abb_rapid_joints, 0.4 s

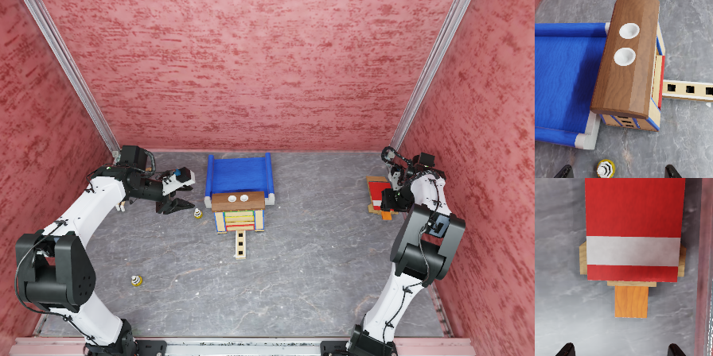R joints -25 116 95 -54 -7 -21, 413 -474 87, 27 0 -96, -4 -100 -1, 57. L joints -2 97 80 -49 46 68, 379 168 189, 26 -72 -65, -97 -22 -14, 56. Camera -126 -62 893, 64 0 -77, 0 -100 0
T_ROB_R: MoveAbsJ [-24.7,115.9,94.6,-54.3,-6.7,-21.3], vmax, fine, tool0;
T_ROB_R: g_MoveTo 56.6;
T_ROB_L: MoveAbsJ [-2.2,97.4,80.4,-48.8,45.8,68.3], vmax, fine, tool0;
T_ROB_L: g_MoveTo 56.2;

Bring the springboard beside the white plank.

T_ROB_R: MoveAbsJ [-25.0,116.5,94.1,-53.8,-5.2,-20.8], vmax, fine, tool0;
T_ROB_R: g_MoveTo 56.8;
T_ROB_L: g_MoveTo 57.4;
